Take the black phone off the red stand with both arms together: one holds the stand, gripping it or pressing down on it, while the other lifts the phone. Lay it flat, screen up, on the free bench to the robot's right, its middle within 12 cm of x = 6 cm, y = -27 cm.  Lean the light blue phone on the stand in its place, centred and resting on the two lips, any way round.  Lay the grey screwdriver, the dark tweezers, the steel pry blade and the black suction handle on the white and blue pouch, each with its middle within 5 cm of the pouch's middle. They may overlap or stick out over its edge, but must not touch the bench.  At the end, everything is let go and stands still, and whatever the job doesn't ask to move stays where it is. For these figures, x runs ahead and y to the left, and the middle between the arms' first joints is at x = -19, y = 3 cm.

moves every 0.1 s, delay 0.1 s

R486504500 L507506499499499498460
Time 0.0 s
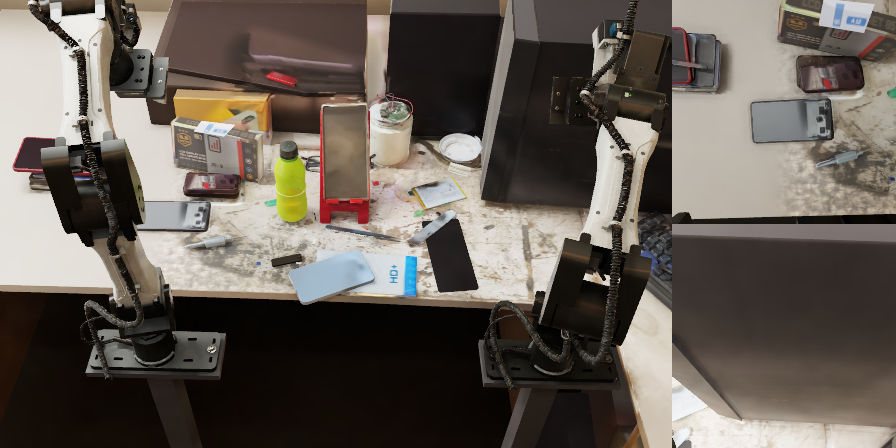C546 R597676485503553585600500497094 L421681489503589545600499497094

R471508500 L514512498498498495460
R473508500 L514511497499498495460
R476505499501504501500 L515509496500497494460
R478503501502507501500 L516505496502496493461
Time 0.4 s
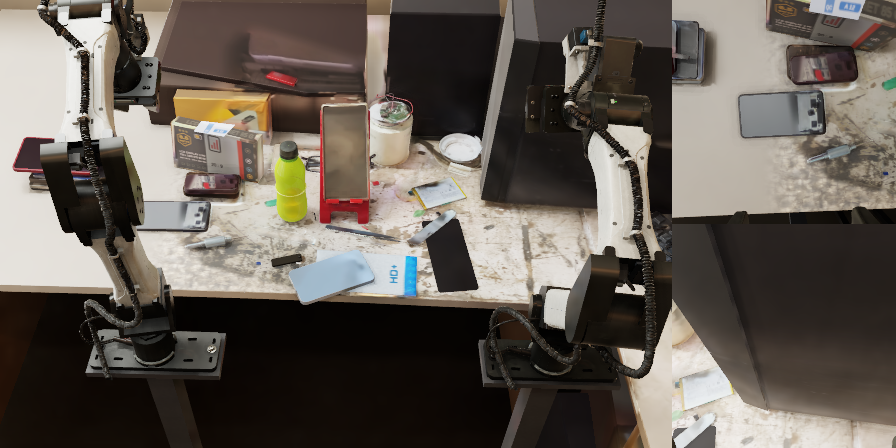C546 R587680485497556583600500503094 L423686488505591541600496497035

R467505502502505501500 L520507496502496492480
R467506502503507501500 L523510496501496491500
R471504503504509501500 L525511496501495490500
R473504505504510502500 L526511497501495489500
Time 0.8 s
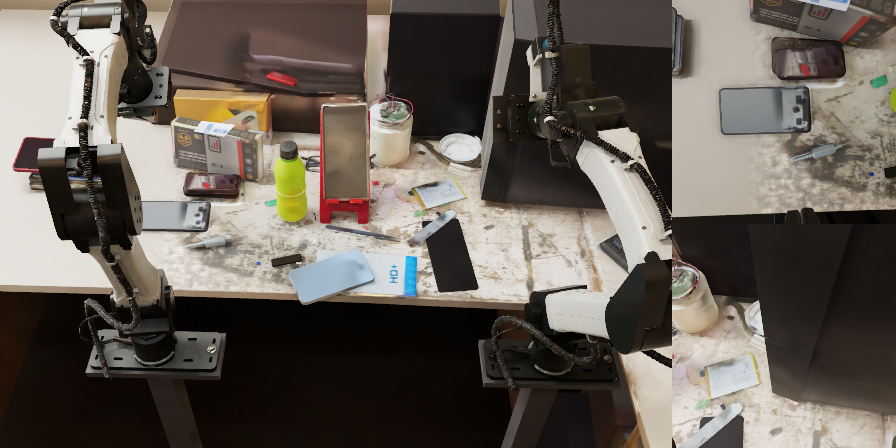C546 R573684484495559581600499507094 L428690487508592539600492500001

R472505507504511502500 L526511497501495488500
R470506507504510502500 L526511497501495488500
R469506507504510502500 L527511497500495488500
R469507507504510502500 L527510497500495488500
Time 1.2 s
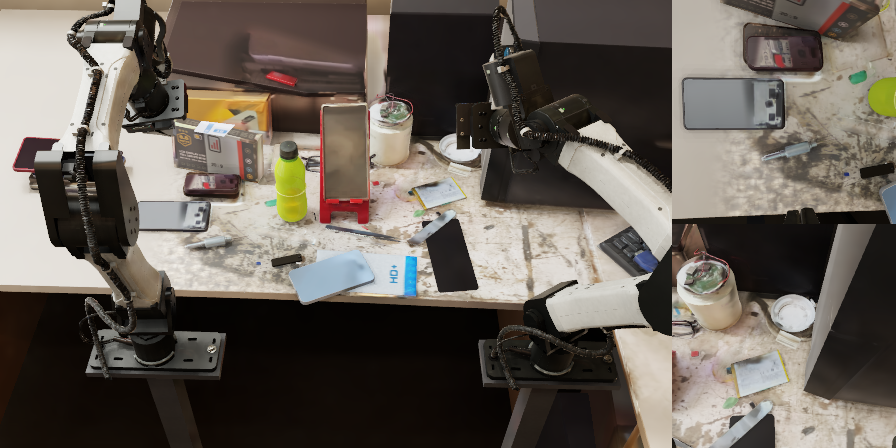C546 R560688483496559580600499507094 L435696486513592537599484504001

R468505506505509503500 L527510497501494487500
R467503506505508503500 L527510497501494487500
R465502506505508504500 L527510497501494487500
R463499507505507504500 L527510498500495487500
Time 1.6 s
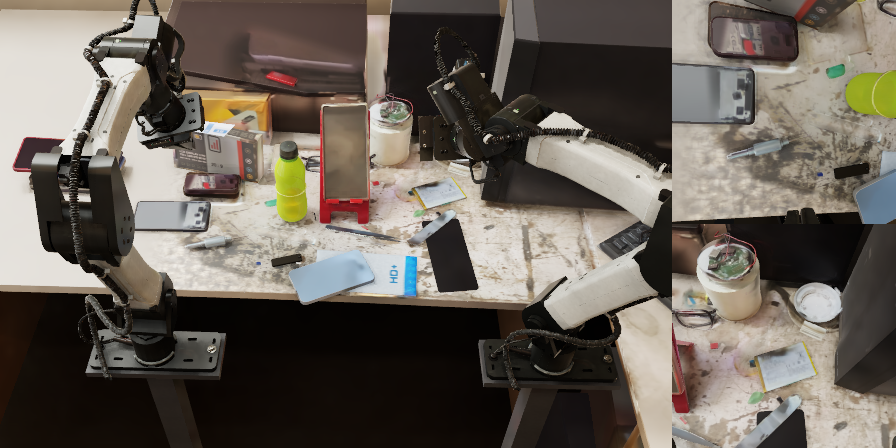C546 R547695483498561579600496505094 L442702484520591536597476508001

R461495507506507505500 L527510498500495488500
R460493507506506506500 L527510498500495488500
R459494507506506506500 L528510497500495487500
R460496506506506505500 L526509498500494487500
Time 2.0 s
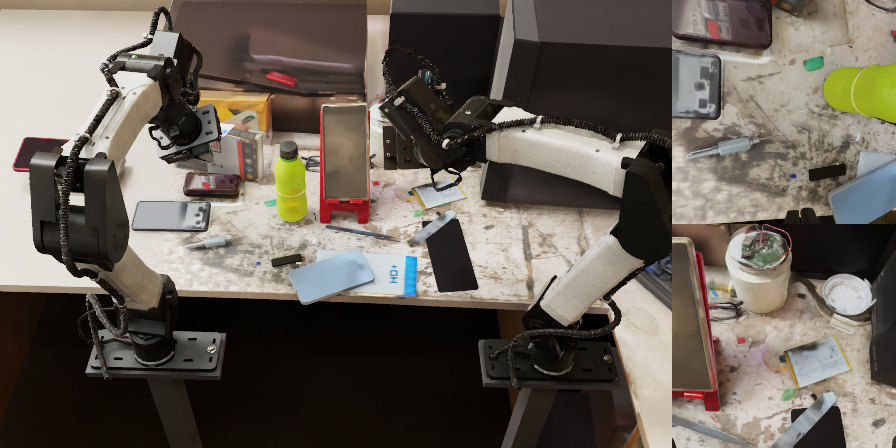C546 R536699483499562578600496504094 L448707483525590535595470511001

R459497506505505505500 L527509498500494487500
R458498506505505504500 L527509498500495487500
R461497506505505504500 L526508498500495488500
R472495505505504503500 L520503500501496490500
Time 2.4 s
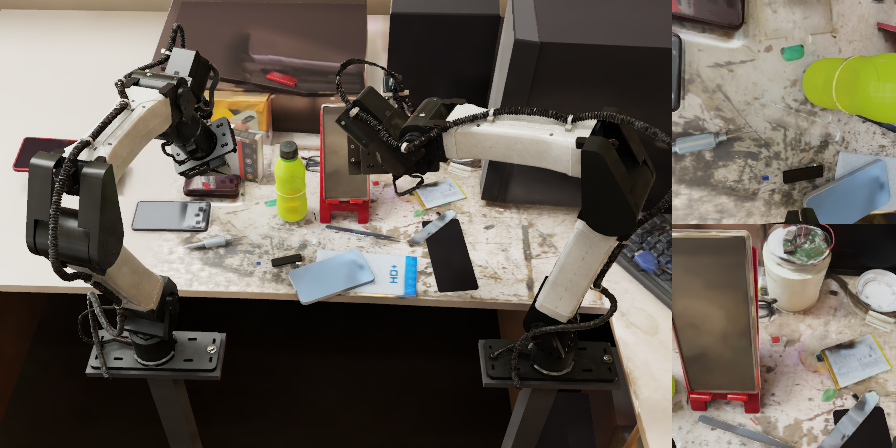C546 R520702484499562578600498503094 L456714482531589533591462517001

R478495503505504503500 L518500500501496490500
R480493503504504503500 L516500500502497491500
R479494503504503502500 L516501498501498491500
R482496503504503501500 L515500498501498492500
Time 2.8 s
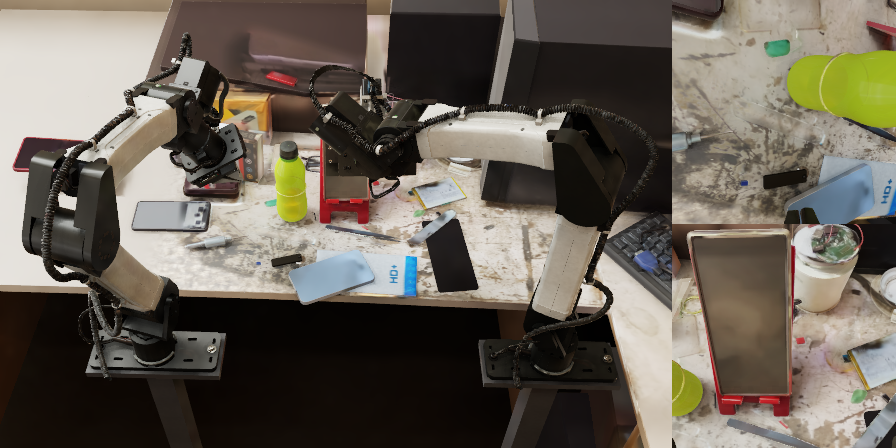C546 R512703484498562579600500502094 L460717482535587534588457520001

R487497502503503500500 L513498499501498493500
R489496502503503499500 L511497499501499493500
R490496502503502499500 L510497498501499494500
R492497501503502498500 L510498498500499494500
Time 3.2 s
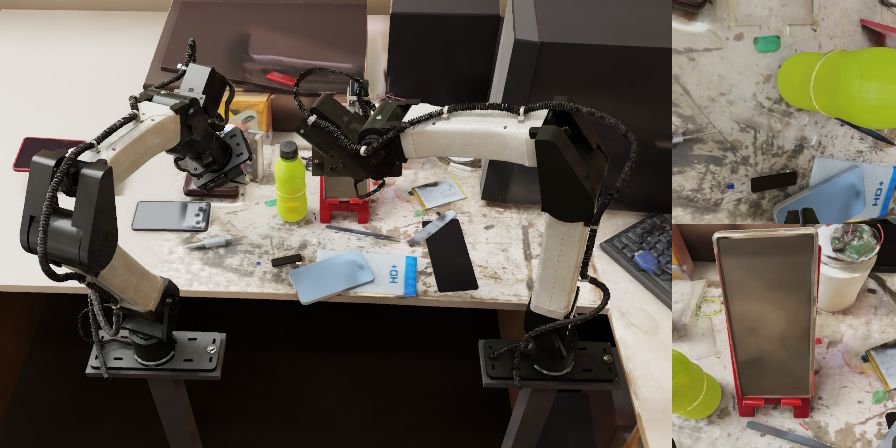C546 R507704485498562579600502502094 L462719482537586535586454521001

R493498500503502498500 L510498497500500494500
R492497501503502498500 L510498497500500494500
R495496501503502498500 L508497497500500495500
R498496501503502498500 L507496497500500496500
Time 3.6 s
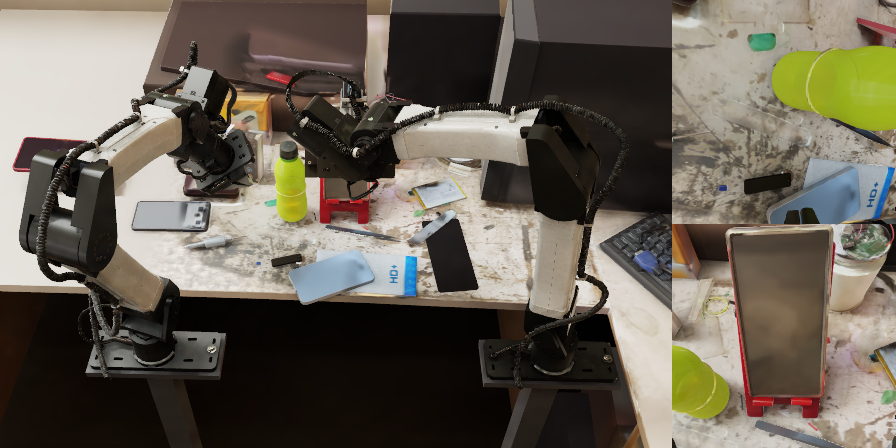C546 R505705485497562579600502502094 L464720482539585535585452522001

R500495501503502498500 L506495498501500496500
R500495500503502498500 L506496498501500496500
R500495500503502498500 L505496498501501496500
R500495500503502498500 L504496497500501497500
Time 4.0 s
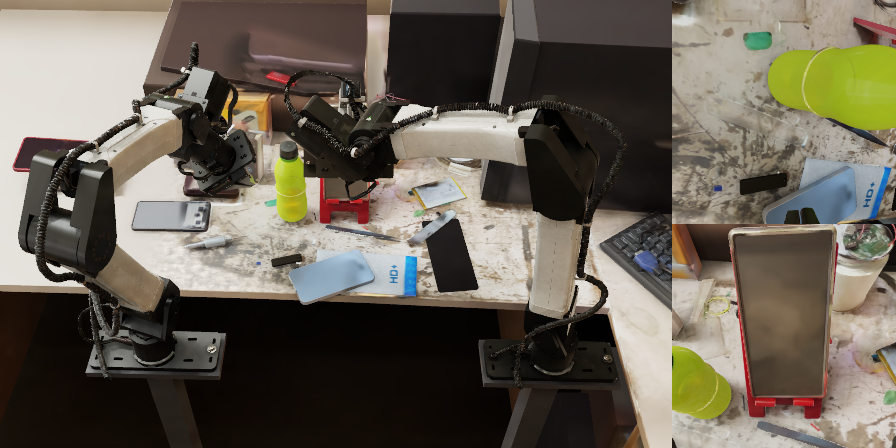C546 R504705485497561579600502502094 L464719482540585535584451522001

R501497501502502498500 L503497498
R502499501501502498500 L502498499
R502500500
hold
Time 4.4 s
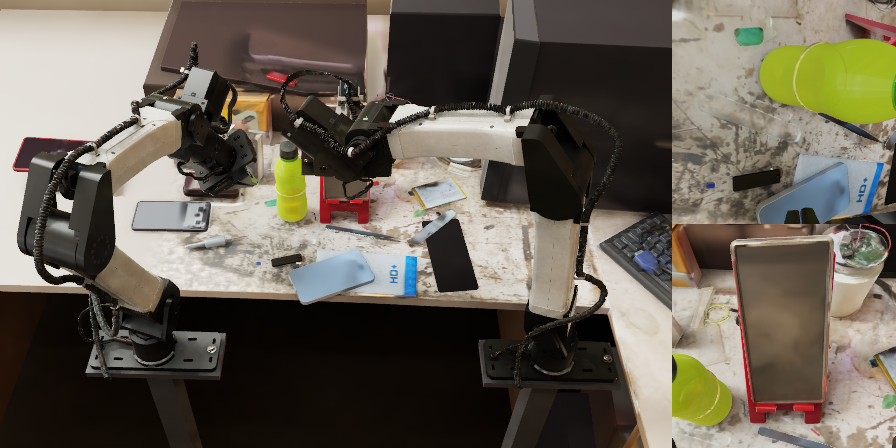C546 R504704485499559580600501500094 L465719481542584535583449522001

hold
hold
hold
hold
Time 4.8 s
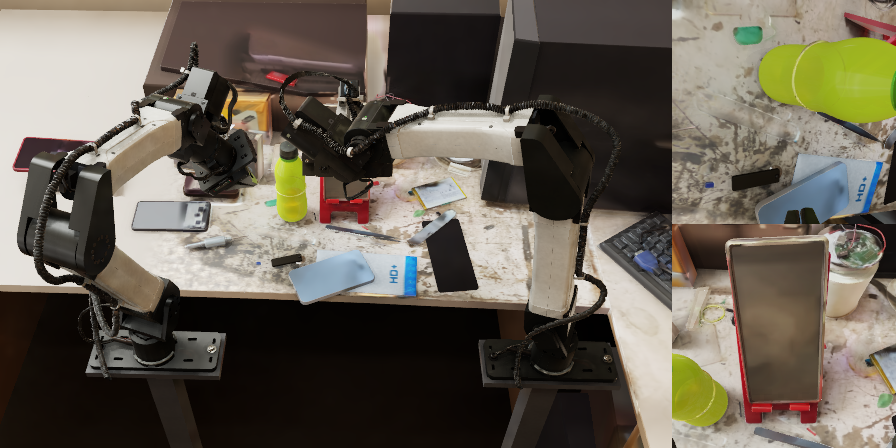C546 R505703485500559580600500499094 L466719481542584535583449522001

hold
R499506508 L512506498503496497500
R499512516500499499500 L525513496505491494500
R499512517 L523514497505491494500
R499515522 L521514506507484492500
R499518526 L521511516510478489500
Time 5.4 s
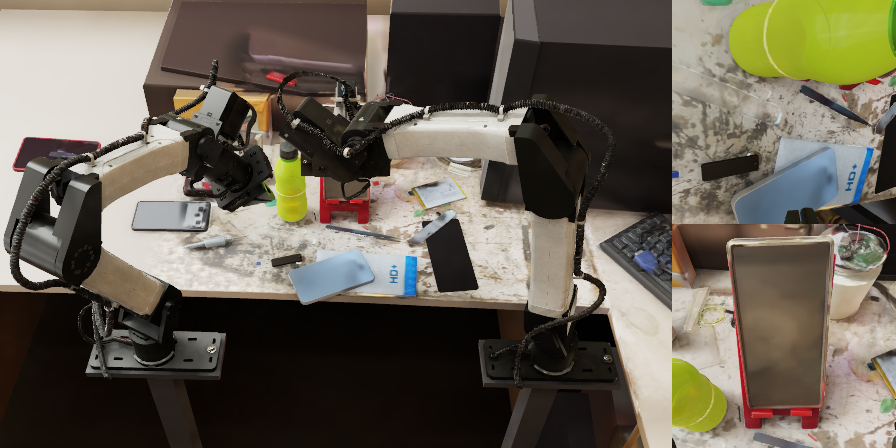C546 R504705487501559581600499499094 L474723476547581535580444522001

R499523530 L523512516512476487500
R498527531 L521508520514473485500
R497527530499497500500 L517501527515471483500
R496526530499496501500 L515497530516470482500
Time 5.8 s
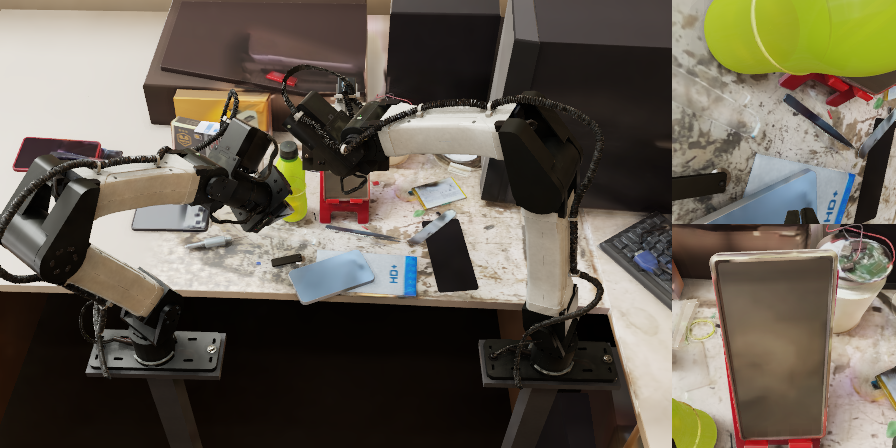C546 R505710495503559581600498498094 L482729475548574548570435530001

R496525530499496501500 L512496531516470482500
R497525530499496501500 L509498529515471483500
R497522527500496501500 L507496529515471482500
R496519523500496502500 L506495529516471482500
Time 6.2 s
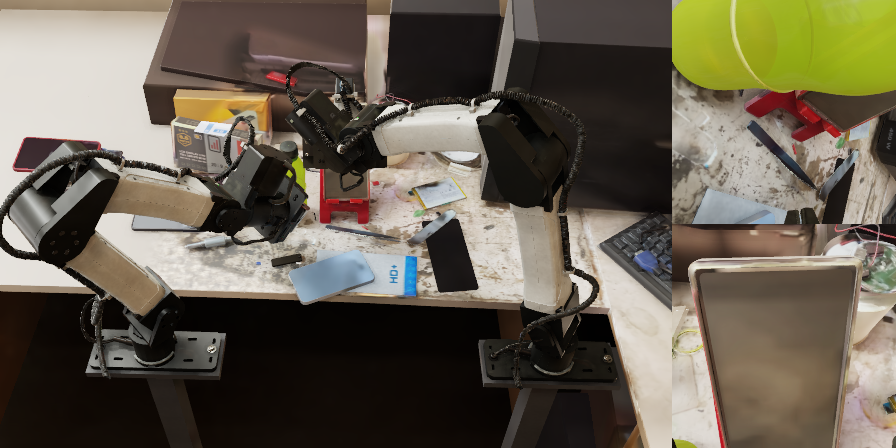C546 R504716504504559581600496498094 L488732480546561565553423536001

R496515518500496502500 L505494528516471481500
R497513514500497502500 L505494526516471481500
R498511511499497502500 L504494526516471481500
R499509510499497502500 L505496526516471480500
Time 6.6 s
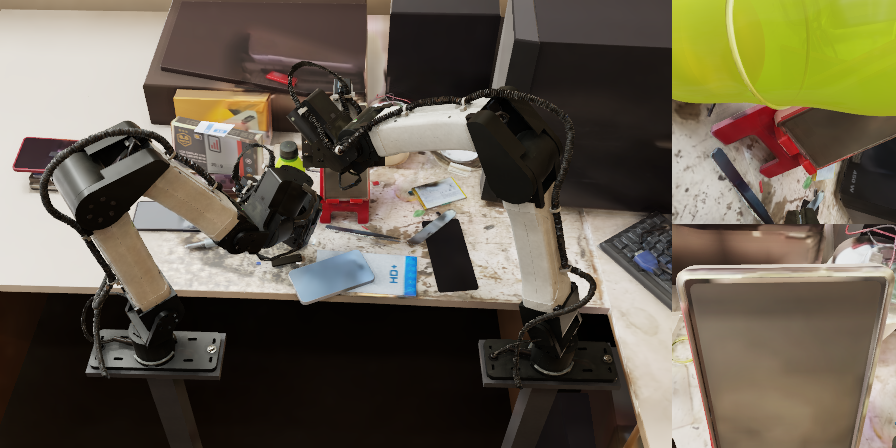C546 R504719508503558581600496499094 L493735484538548579534413536001

R499507509499497503500 L504496525514475483500
R499506508500498503500 L505491524513480485500
R499506507500498503500 L506486521511484487500
R499507506499498502500 L504489517509487490500
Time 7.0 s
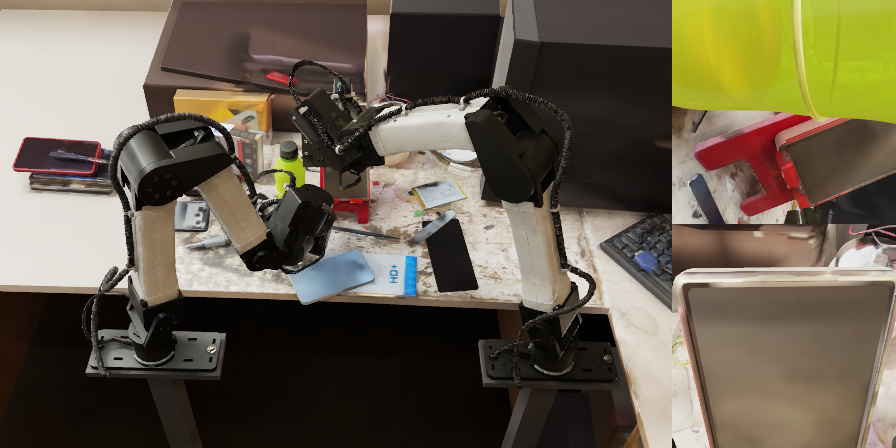C546 R503719509502559581600496500094 L496739489528537588517407533001

R500507506 L502496513507489494500
R500507505 L500500511505491496500
R500506505 L499502510504492497500
R500505502 L500502509504492498500
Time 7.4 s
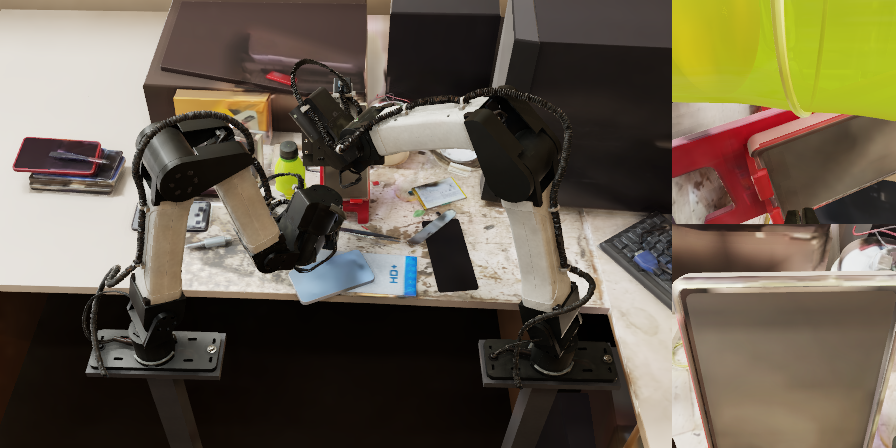C546 R503720510501559581600498500094 L499738492526531591509405530001

R499504500 L499503509504492498500
R500503500 L497503507503493499500
L495501506503494500500
L494500505503494500500
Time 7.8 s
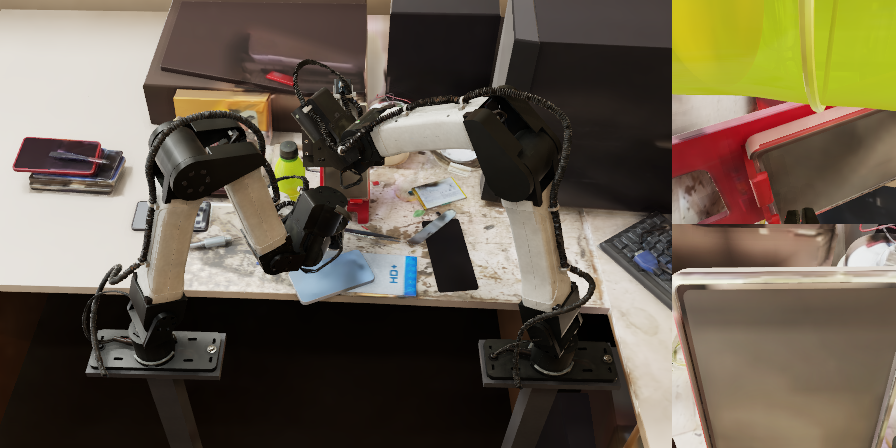C546 R503721510500559581600498502094 L501738493524529592506404529001

L494501504502494501500
L494502504502495501500
L494502504502495501500
L495502503502496501500
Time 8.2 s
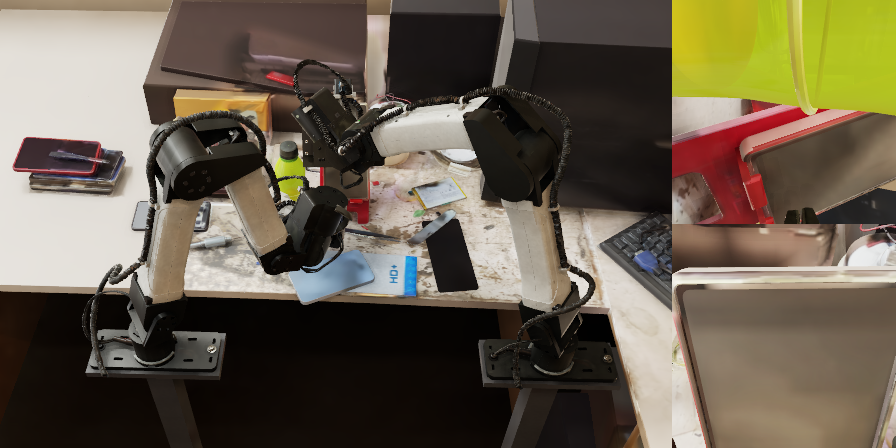C546 R503721510500559580600498502094 L500738494523528593505404528001

L496501502501497501500
L498499502
hold
hold
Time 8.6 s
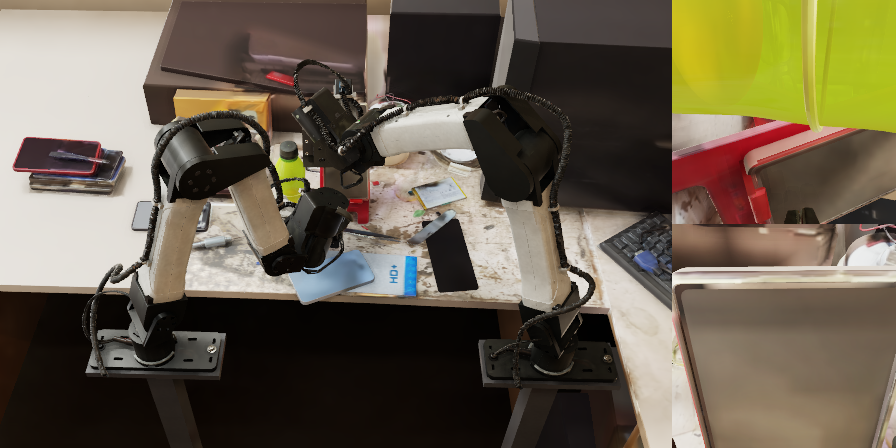C546 R503721510500559580600498502094 L499738494520527594505404527001

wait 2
R502501501 L499504502
R504502502500501499500 L499507503
R504502502 L499507503
R501502503 L500507502
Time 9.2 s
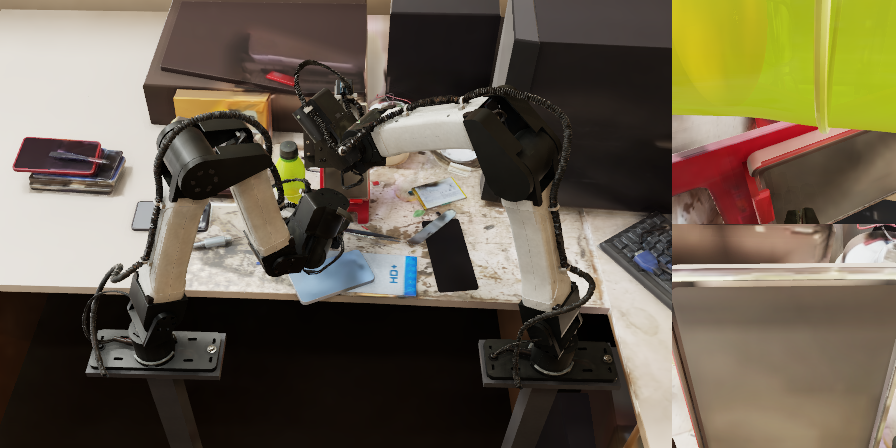C546 R504722510500560580600498501094 L499739494519527594505404527001

R500502504 L500506502
R499503506 L500508502
R499501507 L500508502
R498499506 L500506502
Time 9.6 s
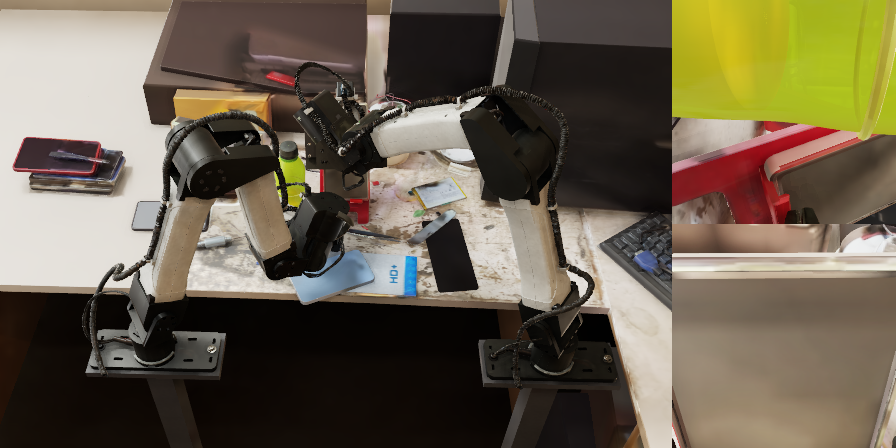C546 R505724511502560580600497500094 L499741495519527594504404526001

R497496504 L499506501499501501505
R496495502 L499506501499501502505
R495495502 L499507501
R496495502 L499507501499501503500
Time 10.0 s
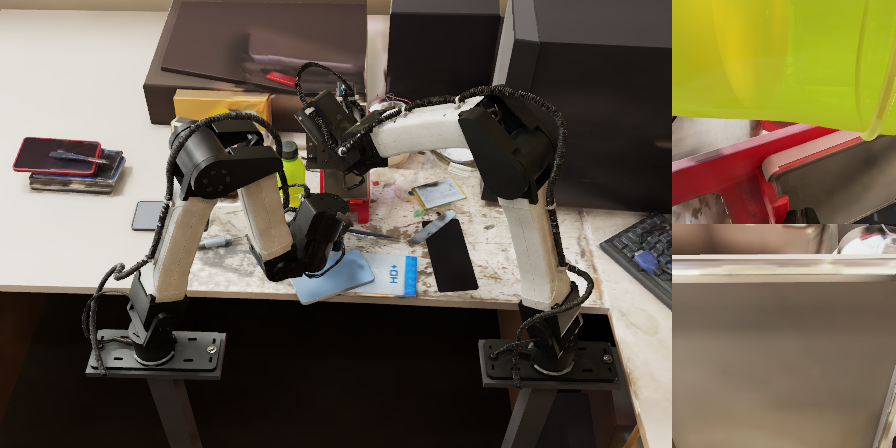C546 R505724512502560580600496500094 L499741495519526595503403526002

R496496501 L499507501498501503500
R496495501 L499507500498501503500
R496496501 L499507500498502503500
R497496501 L499507499498502503500
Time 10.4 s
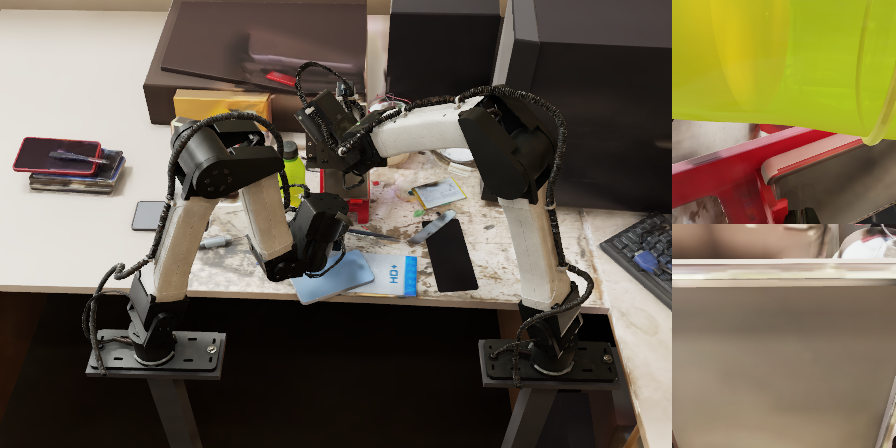C546 R505724512502560580600496500094 L499741495519525595502403525002

R497496501 L499506499498501503500
R497497500 L498506499498501503500
R497497501 L498506499498501503500
R497497501 L498506499
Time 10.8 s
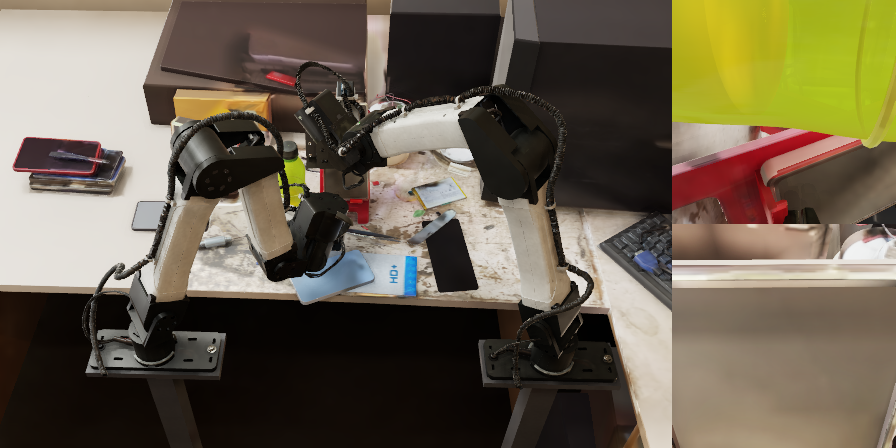C546 R505724512502560580600497501094 L499741495519525595503403525002

R498497501 L498505499
R498498500 L498505499
L498504499
L498504499
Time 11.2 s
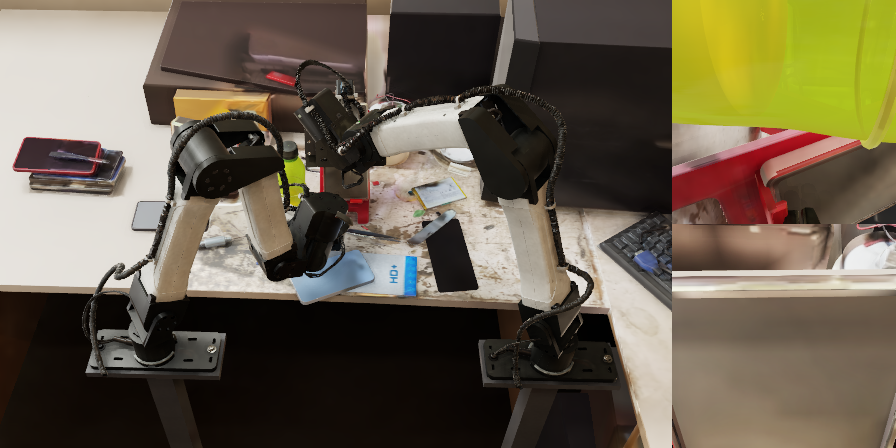C546 R504723513501559580600497501094 L499741496520525595503403525002

R500500500500500500478 L498505499
R501500500500500500478 L498505499
R500500500500500500488 L498504499
R500500500500500500488 L498504499
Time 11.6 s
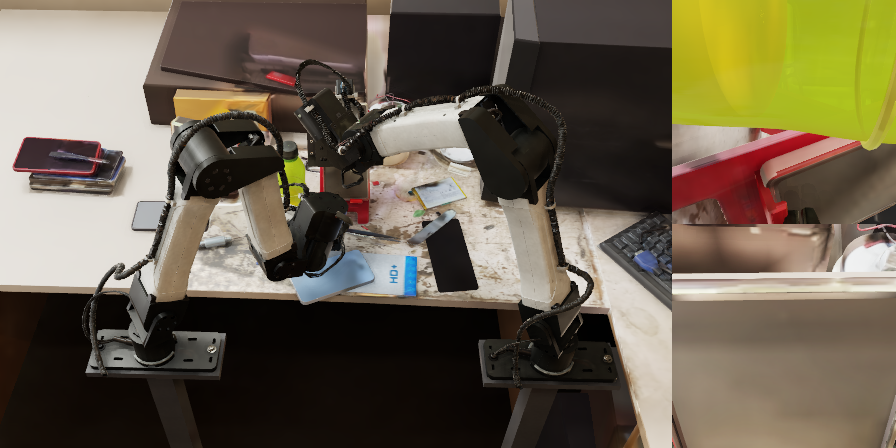C546 R504723513501559580600497501085 L500741496520525595503403525002

R500500500500500500488 L498504498
L499504498
L498504499
L498504499
L498504498
L499504498
L498504498
L498504498
L498505498
R500495503 L498504499
R500490506 L499504498
R499480512 L498504498
R500471518 L498505498
R503458515 L498504498
R506452508 L498504498
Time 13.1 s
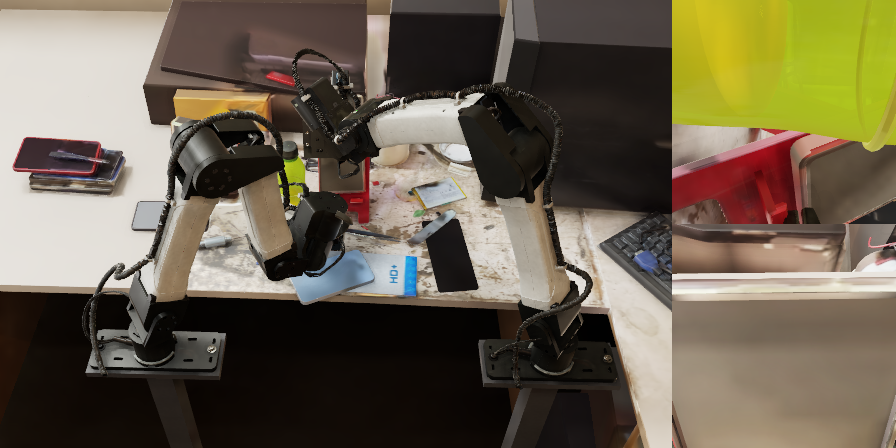C546 R502719516499560580600499502085 L500741496520525595503403525002

R507462500 L497504498
R517473485496499496490 L498504498
R528480472493496495490 L498504498
R530479469493495495490 L498504498
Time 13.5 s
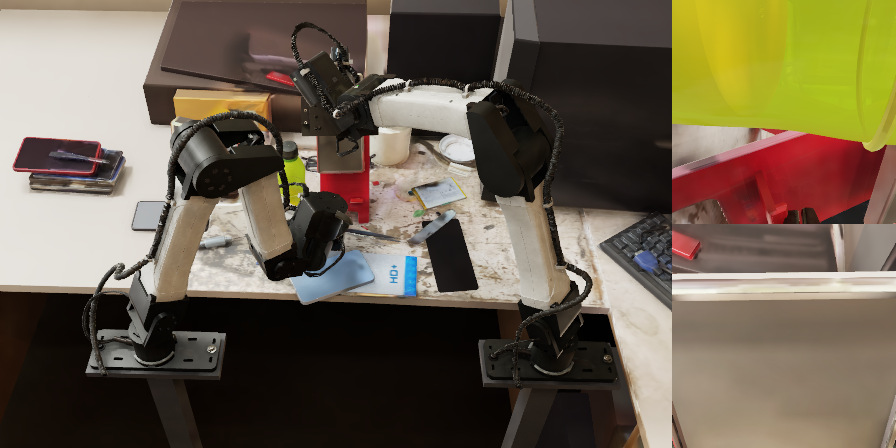C546 R502711517499561579600498503085 L500741496520525595503403525002

R538482470493494496490 L498504498
R542490475492493497490 L498504498
R548505476489492495490 L498504498
R537505482492494496490 L498504498
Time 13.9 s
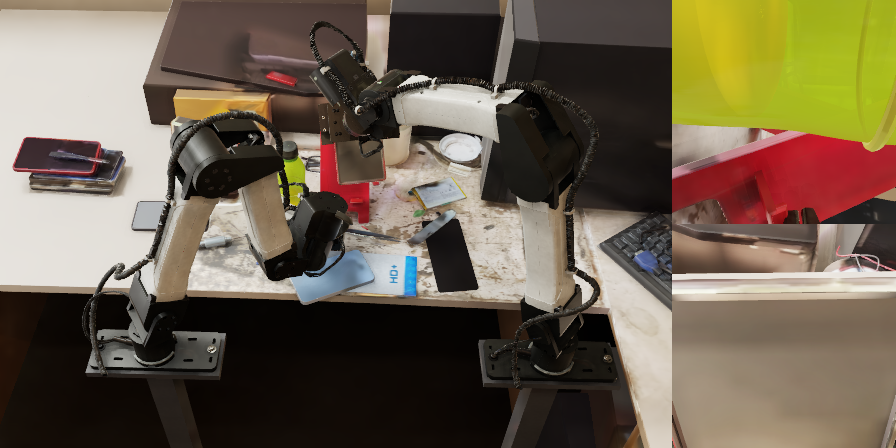C546 R511710509497568573599494510085 L500741496520525595503403525002

R534505481492493496490 L497501498
R533504479492491497490 L497498498
R539506476490489497490 L497495497
R533500483493493498490 L497496497
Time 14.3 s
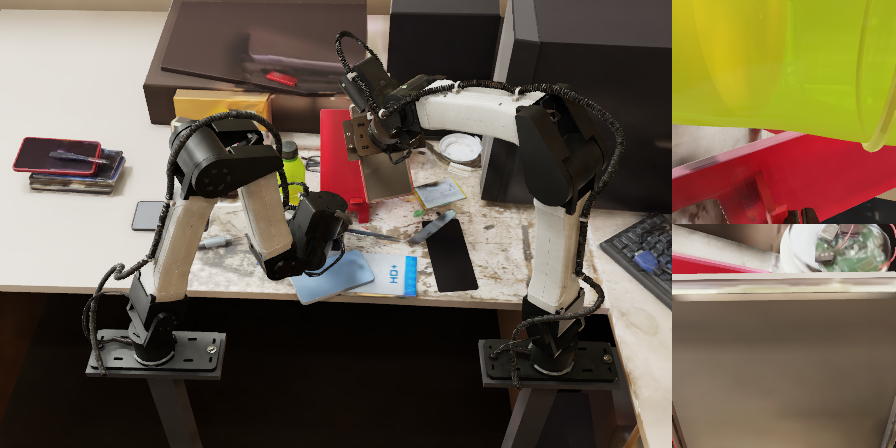C546 R521716505496576564598491518085 L500741496521526594504404526002

R532502482493492498490 L494489493500501502500
R532506479491490497490 L491482489500503502500
R539512474489489496490 L489475485501505503500
R531505481492492497490 L494475489502504501500
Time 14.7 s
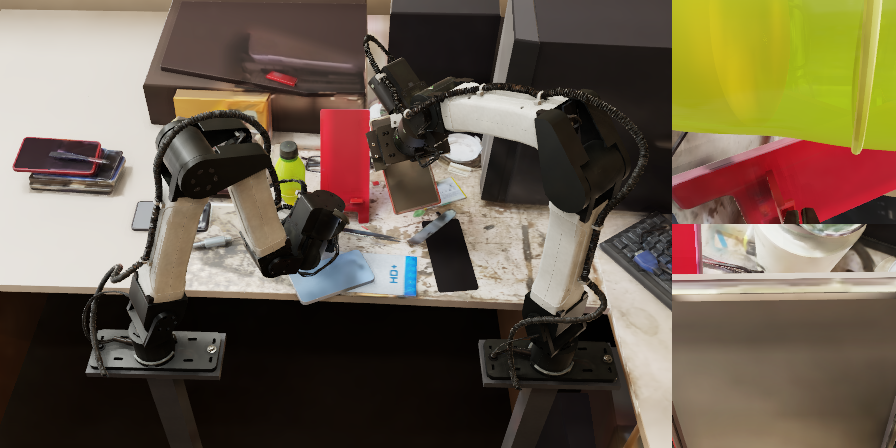C546 R531720501494582556596489525085 L496742493520532593511405530002

R524502481494492498490 L508469491504509501500
R518502482495492499490 L515469490504515504500
R521504480494492499490 L519470488504519507500
R525504482494494498490 L522471488504522508500
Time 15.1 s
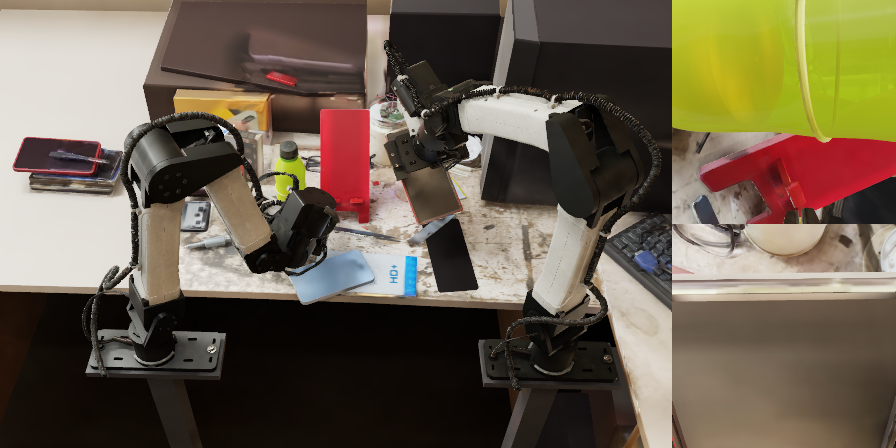C546 R537723499493586550594489532085 L494740490523537590522408532002

R525504481493494498490 L526475488504523509540
R524505480493493498490 L527478488504524510540
R524505479493493498490 L529477489504524509540
R524506478493493498490 L532473491505524508540
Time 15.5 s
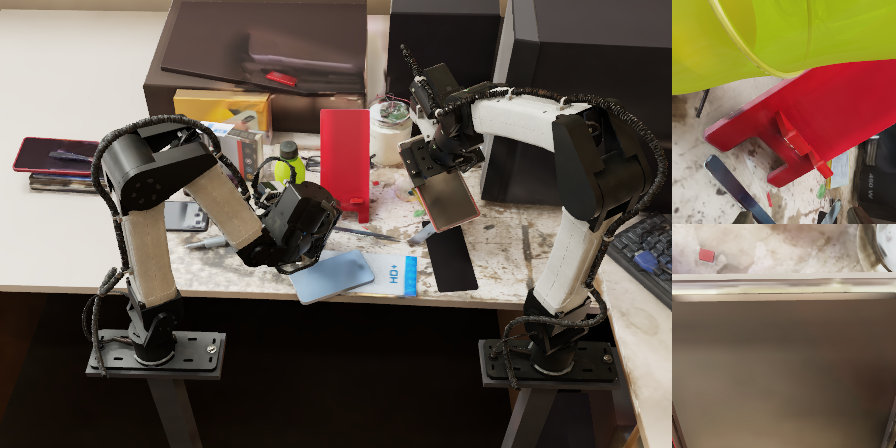C546 R544726496493590544592489538085 L498740484537547580546416528046

R524506478493493498490 L534468494506524507540
R524506478492493498490 L534466495506524506523
R523506478492493498490 L532466495506524506508
R523506477492493499490 L530467495506524506500
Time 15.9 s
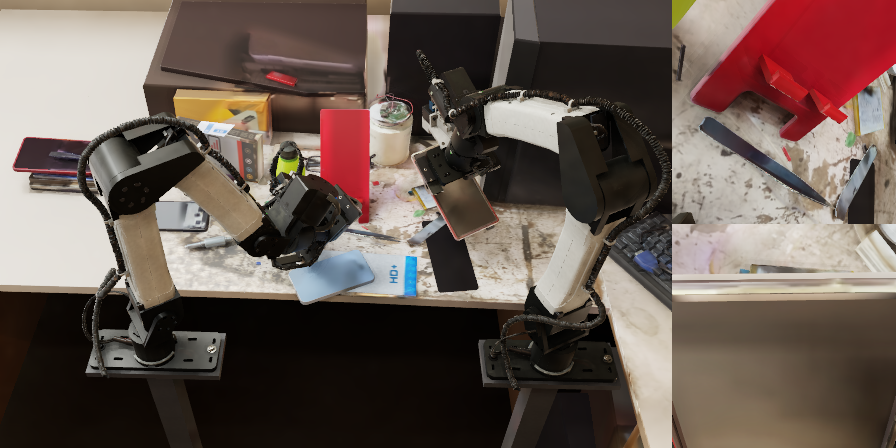C546 R551729494494592538590488542085 L503741480545558568566427518093

R523507476492492499490 L529467495506524506500
R523506475491492499490 L527467495506525506500
R522506475491492498490 L526466495506525506500
R521506475491492498490 L524466495506525506500
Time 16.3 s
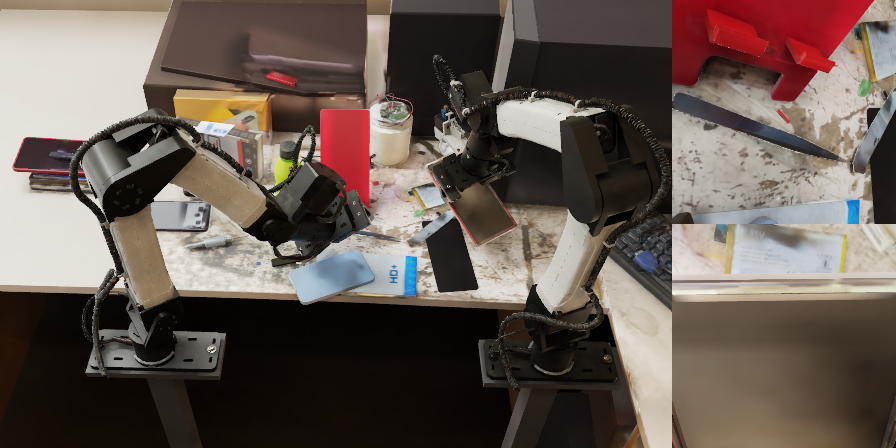C546 R558732491494595532587489548085 L507742476549568554579439504093

R522507474491492498490 L523466495506525506500
R522507473490493499490 L521467495506525506500
R523507473490493499490 L519467495506525506500
R522506472490493499490 L517468496506525506500
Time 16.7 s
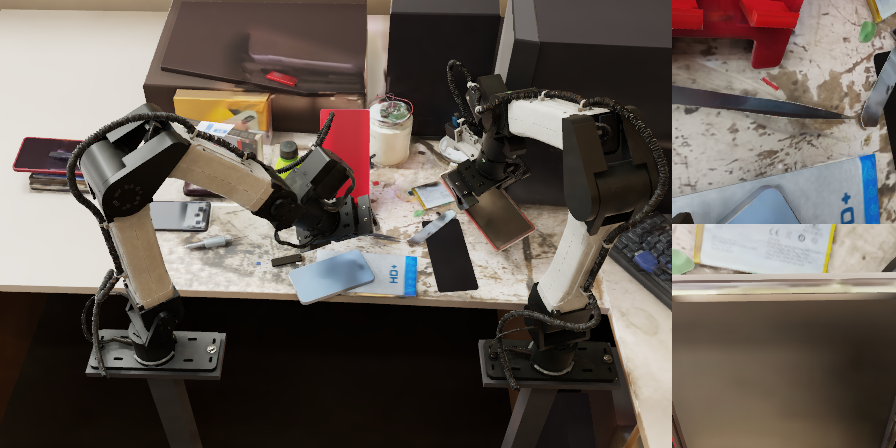C546 R565735489496597526584490553085 L508741472549578540587453486093

R522506472489492499490 L515470496505525507500
R522506472489493498490 L513472496505525507500
R526507472489494497490 L511475495505525508500
R527507475490495498490 L508480494504525509500
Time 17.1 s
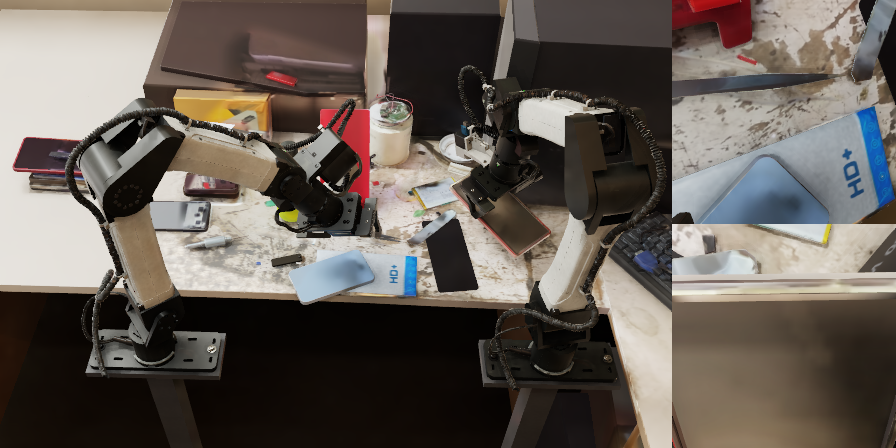C546 R570736485496598518580492560085 L508738469545585527587465466093

R528509478490496498490 L506483494503525510500
R500500500500500500490 L500500500500500500500
R500500500 L500500500500500500500
R497500502 L503499502501498497500
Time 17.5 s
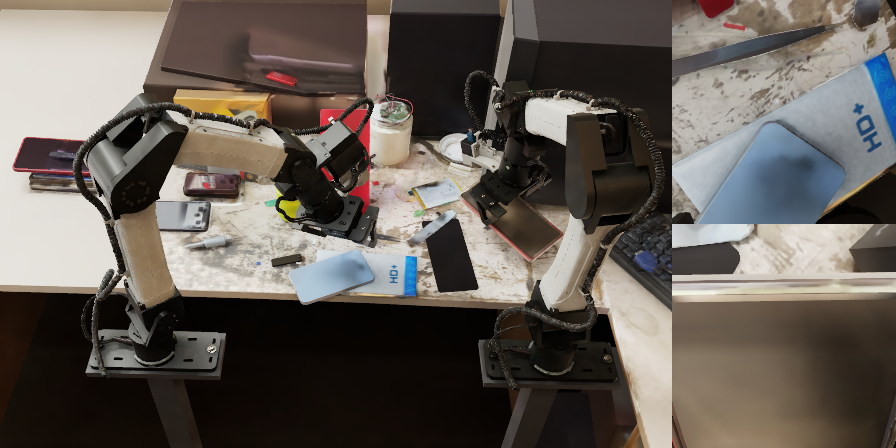C546 R574737483498599514577493563085 L505739465536592516585475454093

R499500503 L512487509504500494500
R499500502 L517485511506499492500
R499500503 L518484512506500492500
R499500502 L519484512506500491500
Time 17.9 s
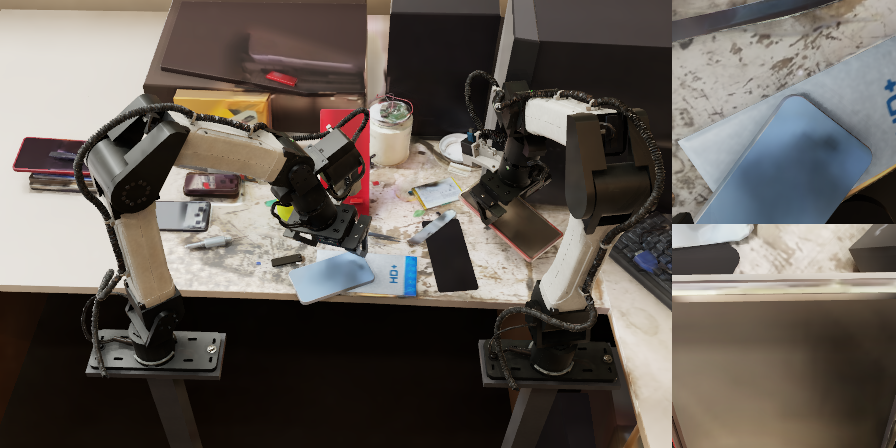C546 R574737483498599514577493563085 L502741463532594514586477455093

R499500502 L519484512506500491500
R502501496500500500490 L517483510506506495500
R505503490499497500490 L515482507506513499500
R507505484498495499490 L511484503506519504500
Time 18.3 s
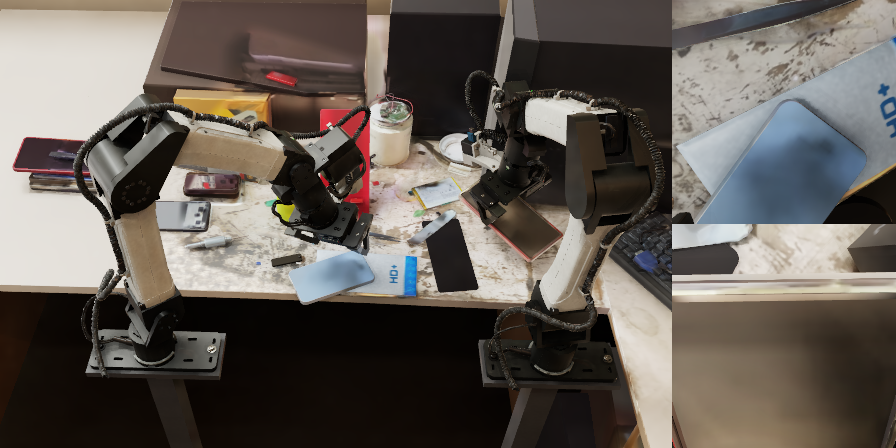C546 R574737483498599514578493562085 L504739464534593515585477453093

R509506477496494499490 L502492496504523510500
R514507475493492498490 L496498492502524513500
R518507478493490498490 L493499491502525514500
R520509479492488498490 L493498490502525514500
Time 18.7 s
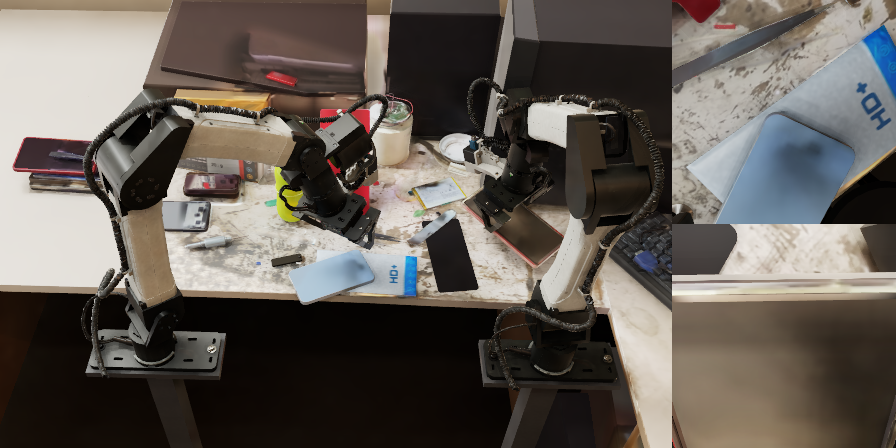C546 R576739481498599513575493566085 L505736465529595512576484437093

R520513477489487498490 L493497489502526515500
R514520477489488498490 L493497490502525514500
R509524478490490499490 L493498492502522513500
R505525479491492499490 L491499494502518512500
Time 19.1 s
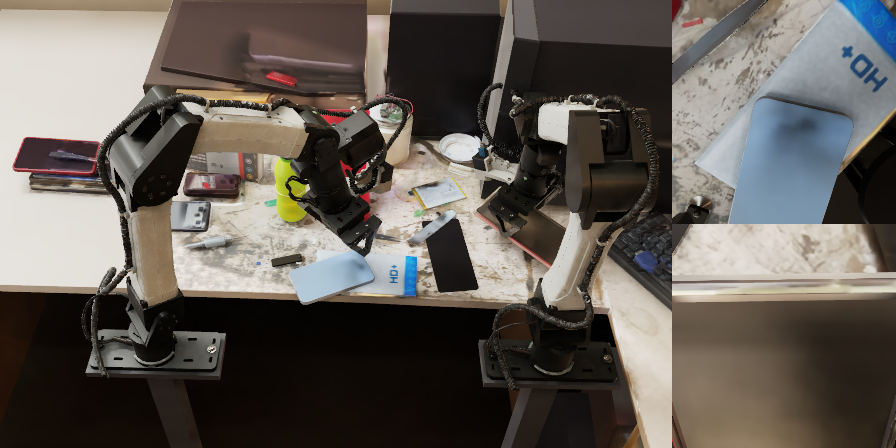C546 R582743480499600509570494572085 L505734463521598506561492421093

R504517483493494500490 L493500496503513509500
R504514485495496500490 L494499497503511508500
R504512485495497500490 L495499497503510507500
R504514483494497500490 L497498499503510507500
